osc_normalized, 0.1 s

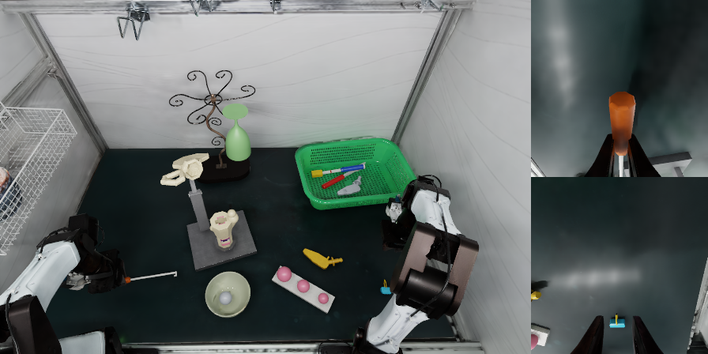R 272 -425 84, 1 3 -100, -11 -99 -3, 29. L 193 328 58, 11 -15 -98, 98 18 8, 16. Camera -140 -65 878, 65 0 -76, -1 -100 0

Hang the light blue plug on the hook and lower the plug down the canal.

[-0.045, 0.011, -0.016, 0.003, 0.007, 0.018, 0.39, 0.000, 0.000, 0.000, 0.000, 0.000, 0.000, 1.00]
